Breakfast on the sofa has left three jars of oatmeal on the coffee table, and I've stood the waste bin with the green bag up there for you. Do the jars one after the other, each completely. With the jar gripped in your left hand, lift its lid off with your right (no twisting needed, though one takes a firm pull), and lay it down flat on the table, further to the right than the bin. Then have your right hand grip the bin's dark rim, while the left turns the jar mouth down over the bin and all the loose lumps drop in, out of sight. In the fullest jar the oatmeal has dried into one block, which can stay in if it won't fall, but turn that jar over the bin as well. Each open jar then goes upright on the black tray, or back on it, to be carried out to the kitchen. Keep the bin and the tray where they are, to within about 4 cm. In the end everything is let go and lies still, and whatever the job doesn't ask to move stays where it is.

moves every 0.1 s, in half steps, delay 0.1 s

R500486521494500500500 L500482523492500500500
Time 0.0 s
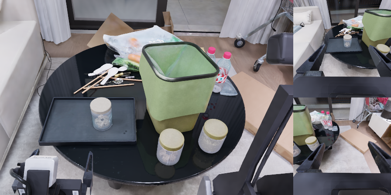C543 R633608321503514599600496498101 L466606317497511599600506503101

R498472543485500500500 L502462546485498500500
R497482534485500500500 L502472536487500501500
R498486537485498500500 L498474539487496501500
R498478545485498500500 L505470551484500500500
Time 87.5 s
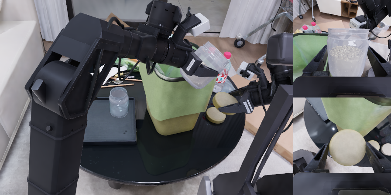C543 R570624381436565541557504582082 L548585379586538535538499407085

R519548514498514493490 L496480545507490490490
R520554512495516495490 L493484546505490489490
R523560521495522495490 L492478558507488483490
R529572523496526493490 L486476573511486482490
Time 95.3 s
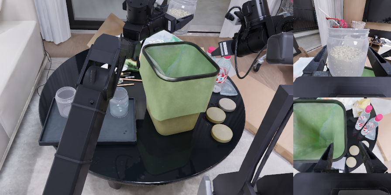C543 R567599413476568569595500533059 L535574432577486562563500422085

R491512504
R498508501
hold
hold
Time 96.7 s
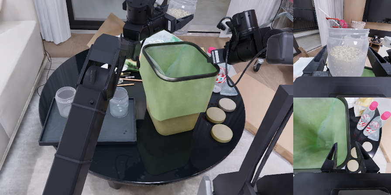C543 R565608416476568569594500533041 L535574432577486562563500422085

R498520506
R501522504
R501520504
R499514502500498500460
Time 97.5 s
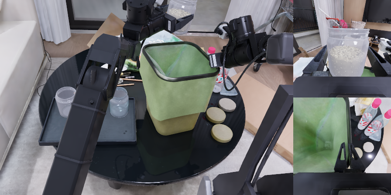C543 R565612417476568569594500533007 L535574432577486562563500422085

R502500501500500500493
L500500500525496522490
L500500500550492543490
L501498498566488556490
L500498500575486560490
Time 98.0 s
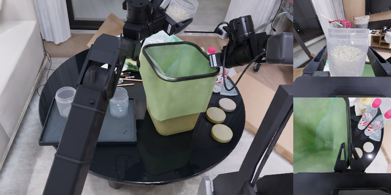C543 R565612417475568569594500534007 L535574432577487562561541433085

L501498498578486563490
L501498498578486563490
L501498498578486563490
L501498498578488563490
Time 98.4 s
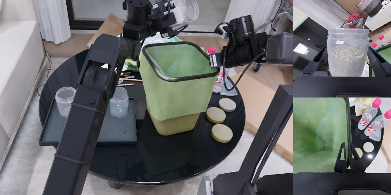C543 R565612417475568569594500534007 L535574432577487562533592479085

L501498498580486564490
L501498498580486564490
L501498498578488563490
L501498498578486563490
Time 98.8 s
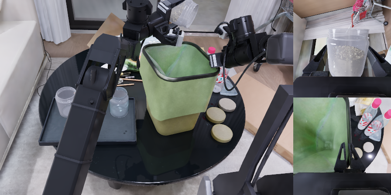C543 R565612417475568569594500534007 L535574432577487562485591538085

L501498498578486563490
L501498498578486563490
L501498498569488557490
L501498498561490550490
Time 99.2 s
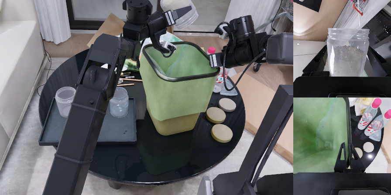C543 R565612417475568569594500534007 L535574432577487562447542574085

L501498498534494526490
L501498498507500506490
hold
hold
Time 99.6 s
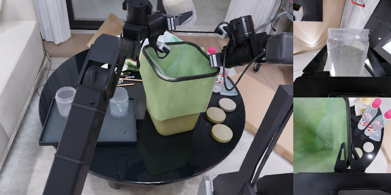C543 R565612417475568569594500534007 L535574432577487563441524577085

L501494498
L501494498
L501496498
hold
hold
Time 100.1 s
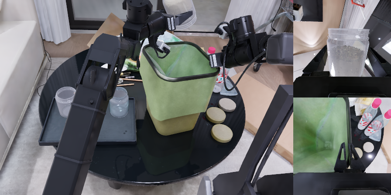C543 R565612417475568569594500534007 L535574432577487562441524577085

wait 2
L500500500480504482490
L500500500458508464490
L500500500444510453490
L500502500437510449490
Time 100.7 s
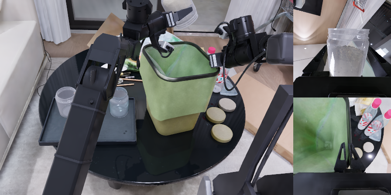C543 R565612417475568569594500534007 L535573432577486562455557569085

L500504500435512449490
L500504500434512446490
L499504502434512446490
L499504502434512446490
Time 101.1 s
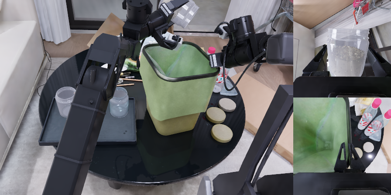C543 R565612417475568569594500534007 L535573431577486562491594532085

L499504502441510452490
L499504502449508459490
L489504495469504477490
L480506488485502494490
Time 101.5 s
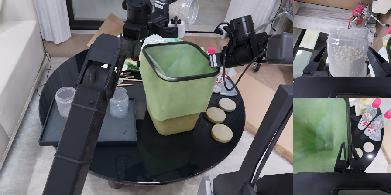C543 R565612417475568569594500534007 L534573431577487562520598497085

R500500500500500500540 L466504482486500498490
R500502500500500500540 L458504480483500495490
R498500499500500500540 L447504473479502494490
R496498499500500500522 L439508466474502495490
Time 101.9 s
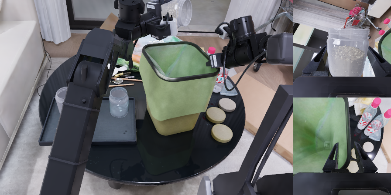C543 R565613417476568569594500533049 L527574427578492562522596484085

R498480493500500500508 L433512465472500494490
R503460488 L433516465471498494490
R505450481 L435520465471498494490
R508440477 L435522465471498494490
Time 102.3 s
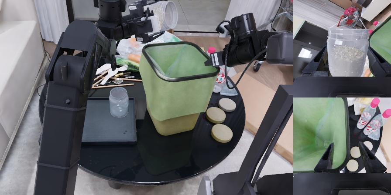C543 R566609416476569568594499533057 L514576420578500562527590466085

R514444471 L435526465469498493490
R522450467504502501500 L435528465469496493490
R528462460504504501500 L437532466469496493490
R530470459504504501500 L437532464469496493490
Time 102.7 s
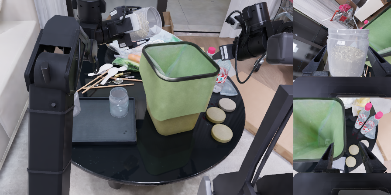C543 R570600410477568570595499532057 L502580413578509562531580449085

R531476457502504501540 L439538466467494493490
R532476459501506502540 L441540467467494491490
R529478462503504503530 L443546467467494491490
R529478464504504501511 L444550470467492493490
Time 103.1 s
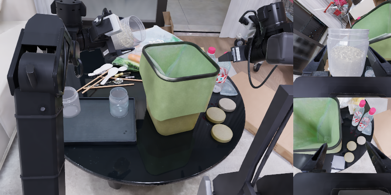C543 R576596403478567571596500529097 L491586406577518561537566435085

R526482466 L447556473467492493490
R523482469502504501500 L454558473469492493490
R522484473 L457564476469492493490
R522484475502502501500 L461568477469492491490
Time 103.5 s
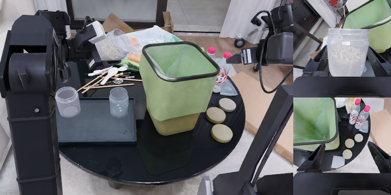C543 R581594397480566572596499527100 L481596401575527561543549425085

R519484478503502503500 L466574480471492492490
R518486480 L472580482471492494490
R517488482502504501500 L478582483472492494490
R515490483 L479582486475492493490
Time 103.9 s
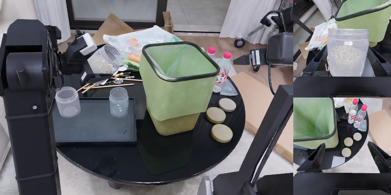C543 R584592393481565574597499526100 L476609398573535559549534420085

R511492484 L481584486475492493490
R510492486 L481584486474492495490
R505494491 L481582486474490495490
R501496496 L481582486474490495490
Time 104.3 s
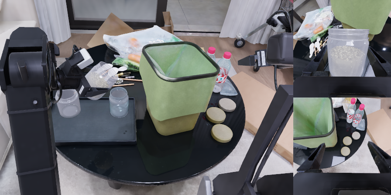C543 R586590391481565574597499525100 L472623396571541557554520418085

L481582486475490493490
L481582486475490493490
L483578487480490497490
L489568489484492498490
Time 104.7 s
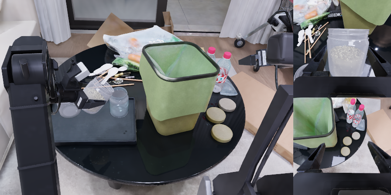C543 R586590391481565574597499525100 L469637394568547556560508420085

L493556490487496496490
L496534493492498498490
L498530493494498498490
L497528495
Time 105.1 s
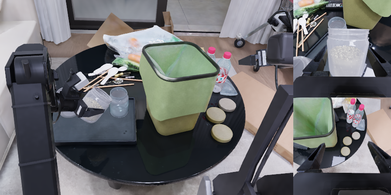C543 R586590391481565574597499525100 L468644394568548555561503421085

L498532493494498498490
L498530493494498498490
L498528493494498498490
L499518496
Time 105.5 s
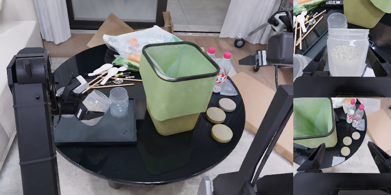C543 R586590391481564574597499525100 L467648393568549555562502422085

L500518494
L500520494
L500524494
L500518494
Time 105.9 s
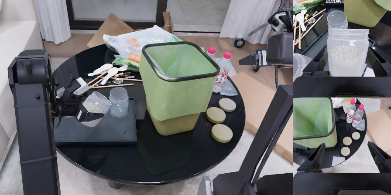C543 R586590391481564574597499525100 L467650393568549555562502422085

L502512494
L501508496
L501508496
L501508496
L502508494
L501506496
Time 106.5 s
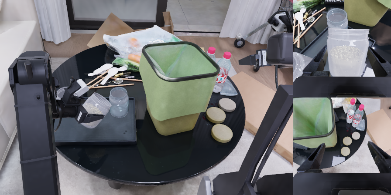C543 R586590391481564574597499525100 L467651393568549555562501422085

L501504498
hold
hold
hold
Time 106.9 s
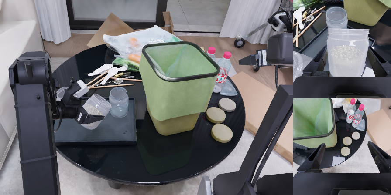C543 R586590391481564574597499525100 L467651393568550554562501422085

hold
L498506506504498493490
L497512510510496486490
L495516509513498483490
L494520507513498485490
L493518509513498485490
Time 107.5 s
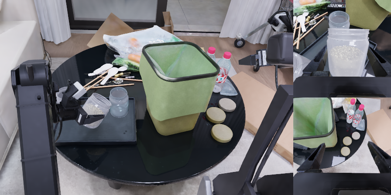C543 R586590391481564574597499525100 L467654395571538559564500424085

L493514509514498485490
L496516507511498489490
L498520506511500491490
L502516507508500494490
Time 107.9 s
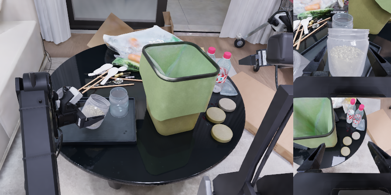C543 R586590391481564574597499525100 L466656397573526563566499425085

L505518505
L502512507
L503512505
L503512503
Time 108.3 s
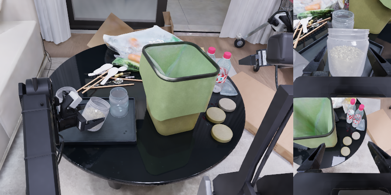C543 R586590391481564574597499525100 L466660397573525564566499425085

L503512503
L503508505
L501508504
L498506499
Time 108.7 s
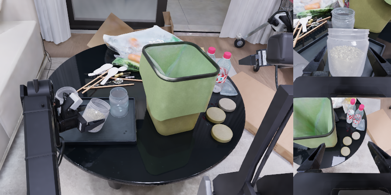C543 R586590391481564574597499525100 L466661398573524564566500425085

L493504494
L490504491
L489504489
L487504488
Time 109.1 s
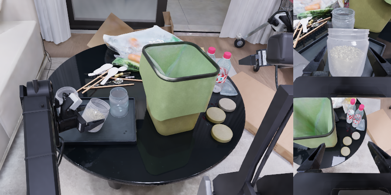C543 R586590391481564574597499525100 L465661397573524564565501424085

L487506488
L487506488
L489508489
L489508489
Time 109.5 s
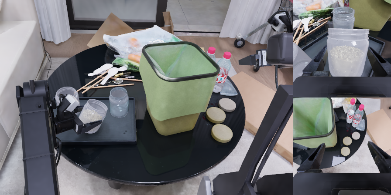C543 R586590391481564574597499525100 L463661396573524564565502424085

L489510489
L487510488
L487512486
L487514486
